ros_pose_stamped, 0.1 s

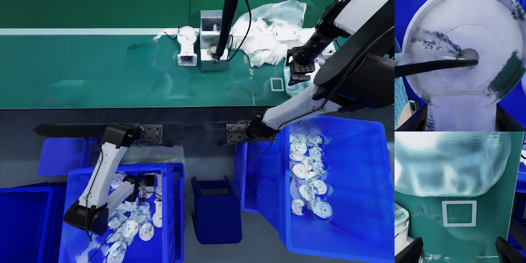R 241 -410 471, 0 -16 -99, -100 3 0, 90. L -267 328 36, -18 3 -98, -3 100 4, 78. Camera -90 -5 961, 17 -1 -98, -1 -100 1
right_pose: {position: {x: 0.2411, y: -0.4095, z: 0.4709}, orientation: {x: 0.695, y: -0.715, z: 0.056, w: 0.056}}
right_gripper: {position: 0.0902}
left_pose: {position: {x: -0.2671, y: 0.3277, z: 0.0356}, orientation: {x: 0.017, y: -0.996, z: -0.018, w: 0.091}}
left_gripper: {position: 0.0782}

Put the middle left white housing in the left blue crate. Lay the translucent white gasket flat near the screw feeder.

right_pose: {position: {x: 0.2404, y: -0.4063, z: 0.4649}, orientation: {x: 0.700, y: -0.713, z: 0.021, w: 0.020}}
right_gripper: {position: 0.0903}
left_pose: {position: {x: -0.2825, y: 0.3316, z: 0.0743}, orientation: {x: 0.017, y: -0.996, z: -0.019, w: 0.086}}
left_gripper: {position: 0.0780}
